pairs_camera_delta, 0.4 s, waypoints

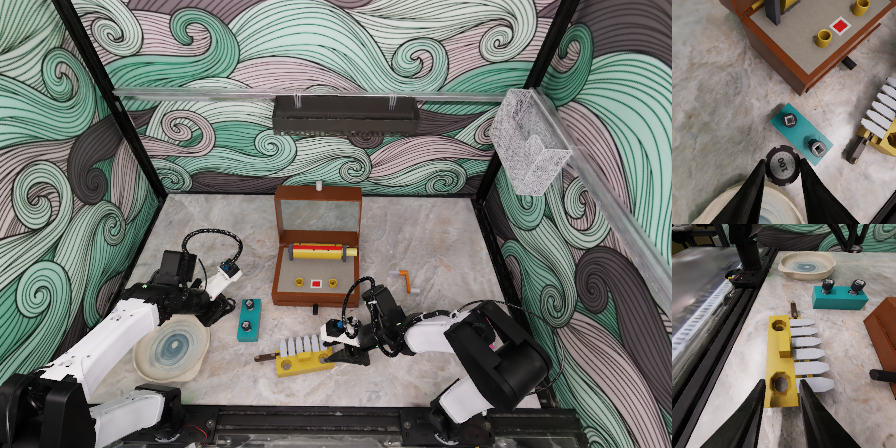R -18 308 845, -85 43 30, -13 -73 67, 34. L -275 199 874, 36 24 90, 73 54 -43, 38. Camera 900, 1 -66 -75

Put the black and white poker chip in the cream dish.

R: position x=-14 y=-3 z=-3 rotation rx=+1.4 ry=-3.6 rz=+0.2 grip=+1 | L: position x=-43 y=+33 z=-26 rotation rx=-0.9 ry=+7.4 rz=+7.7 grip=-7
